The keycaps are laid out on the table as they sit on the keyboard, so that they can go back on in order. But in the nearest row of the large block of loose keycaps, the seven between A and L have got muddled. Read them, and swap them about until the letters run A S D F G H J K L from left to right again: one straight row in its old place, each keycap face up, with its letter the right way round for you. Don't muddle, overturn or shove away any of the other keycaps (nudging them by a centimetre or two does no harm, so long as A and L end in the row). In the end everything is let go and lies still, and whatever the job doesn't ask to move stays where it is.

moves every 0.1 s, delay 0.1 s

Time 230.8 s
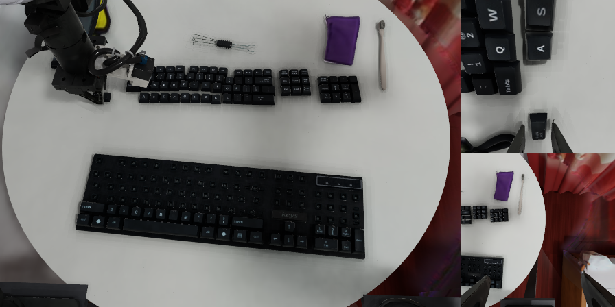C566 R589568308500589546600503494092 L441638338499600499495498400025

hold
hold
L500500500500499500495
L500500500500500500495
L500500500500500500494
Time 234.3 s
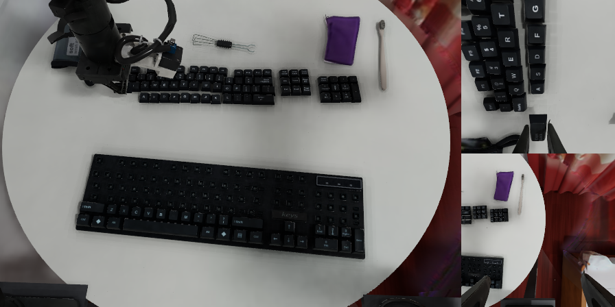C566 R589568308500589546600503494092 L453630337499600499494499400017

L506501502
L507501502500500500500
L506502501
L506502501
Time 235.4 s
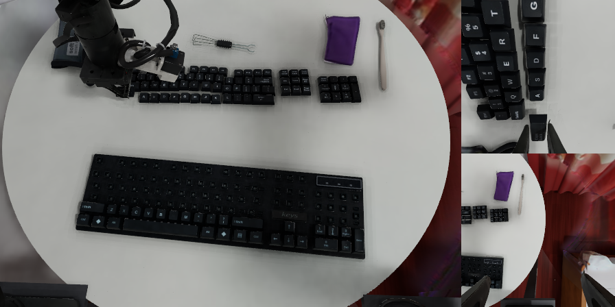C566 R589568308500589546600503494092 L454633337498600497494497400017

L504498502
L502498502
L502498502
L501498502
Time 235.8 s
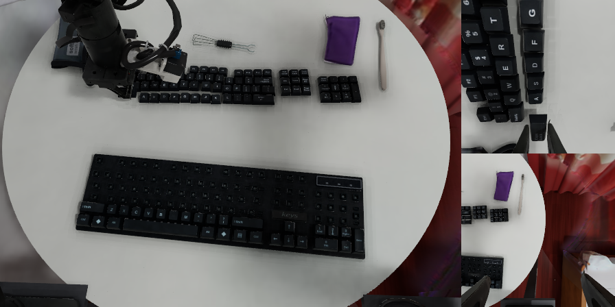C566 R589568308500589546600503494092 L454633336498600497494497400017

L501498502
L501498503
L501498502
L501498502
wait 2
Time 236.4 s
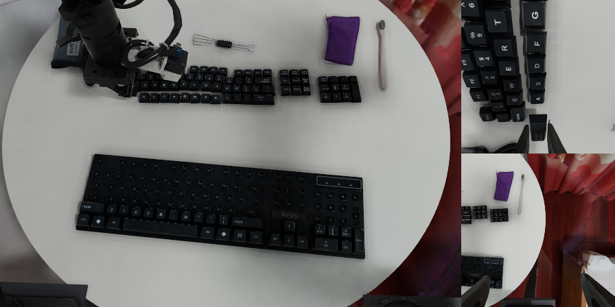C566 R589568308500589546600503494092 L455633337498600498494498400017

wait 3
L499503499
L499506499
L499506498
L498507496
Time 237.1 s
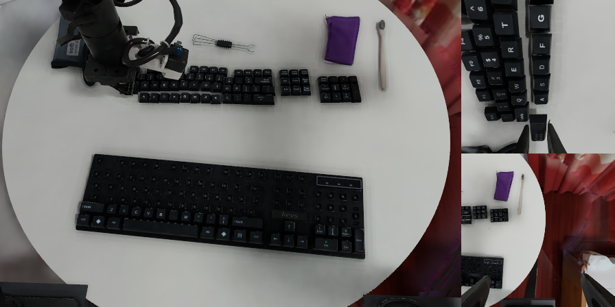C566 R589568308500589546600503494092 L455632338499600500494500400017

L498507495
L498507494
L498507494
L498507494
L497507494
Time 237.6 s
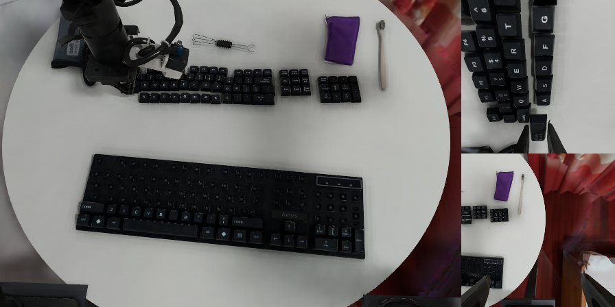C566 R589568308500589546600503494092 L455633338499600500494500400017

L498506494
L498506496
L499506498
L499507499
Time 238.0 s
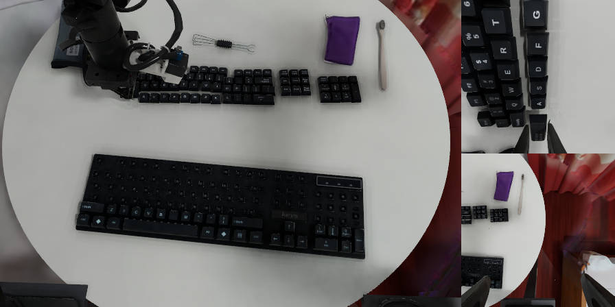C566 R589568308500589546600503494092 L455634337498600498494498400017

L500507500
L500507500
L500507500
L499505499
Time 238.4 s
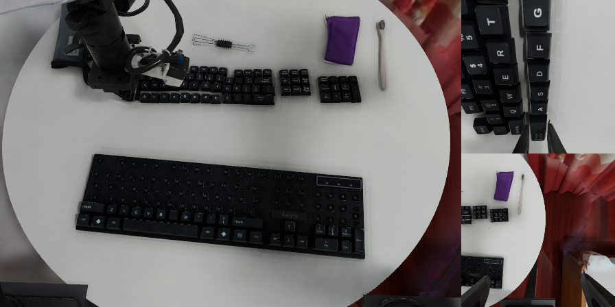C566 R589568308500589546600503494092 L455636337498600498494498400017

L499502499
hold
hold
hold
L500500499500500500514
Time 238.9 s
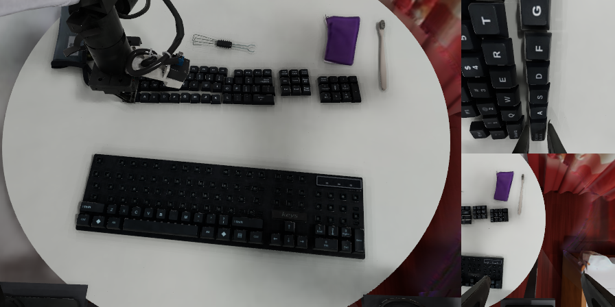C566 R589568308500589546600503494092 L455638337498600498494498400017

L500500499500500500507
hold
hold
hold
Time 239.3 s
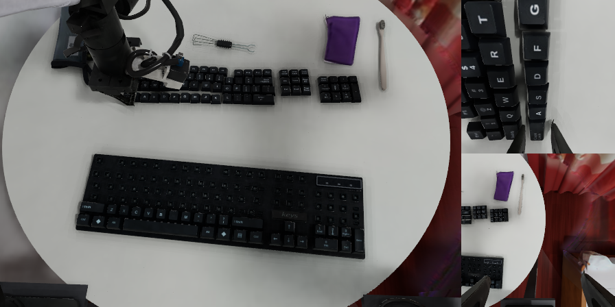C566 R589568308500589546600503494092 L455638337498600498494498400024

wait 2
L500496502502500499500
L501492504
L501486504504500498500
L502480505505500498500
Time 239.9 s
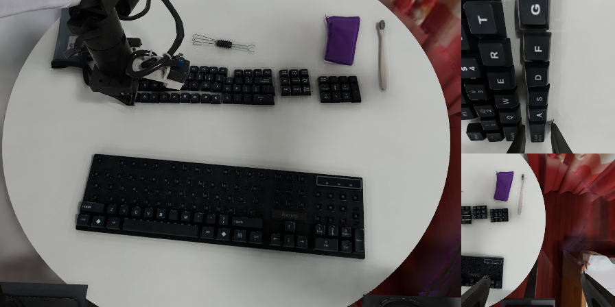C566 R589568308500589546600503494092 L455638337498600498494498400024

L502471507508500497500
L503463508510500496500
L503456509512500495500
L503455508512500495500
L503464505508500497500
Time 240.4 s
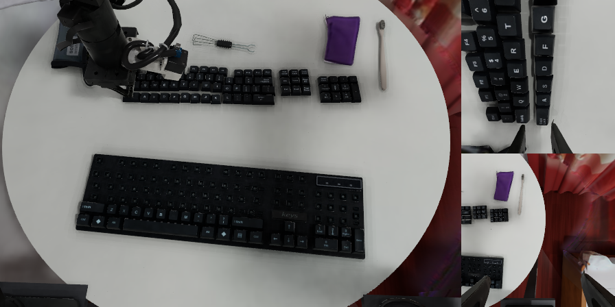C566 R589568308500589546600503494092 L455632338501600505494505400024

L503472503504500498500
L507476499501500499500
L512473500501500500500
L520474497500500500500
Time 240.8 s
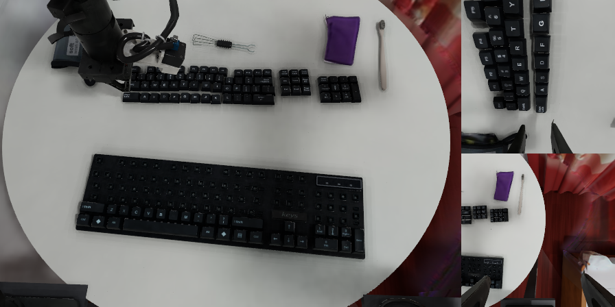C566 R589568308500589546600503494092 L456627337501600505494505400024

L525478494499499500500
L527485492
L525490492499498500500
L520493492498497501500
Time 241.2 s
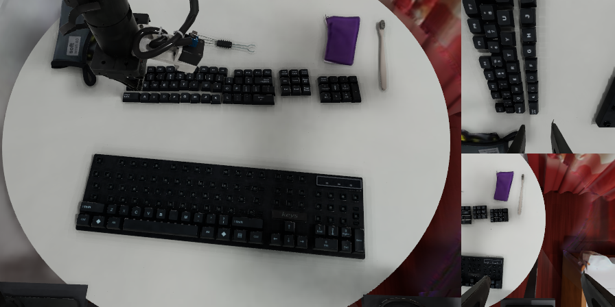C566 R589568308500589546600503494092 L463622334500600503492503400024

L517493494499497500500
L511493499
L509492500
L509492500500498500500
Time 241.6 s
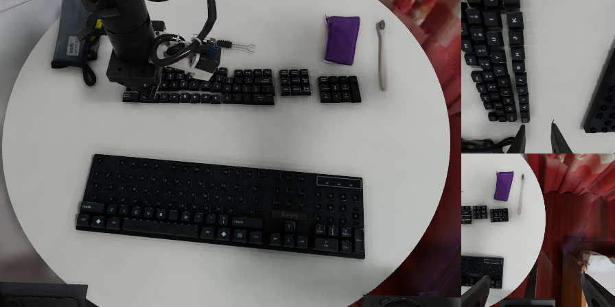C566 R589568308500589546600503494092 L468622330499600500493500400024

L510492499
L511493500
L510494499
L510494499500499500500
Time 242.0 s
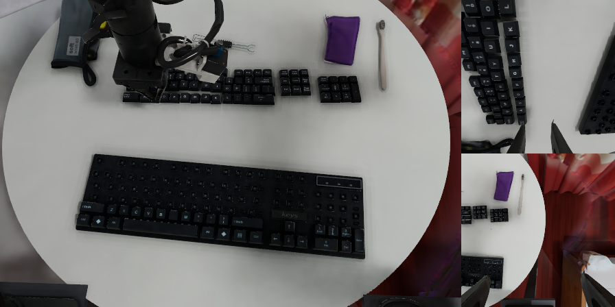C566 R589568308500589546600503494092 L471622328498600499493499400024

L508494500
L506494502
L504493504
L503493504
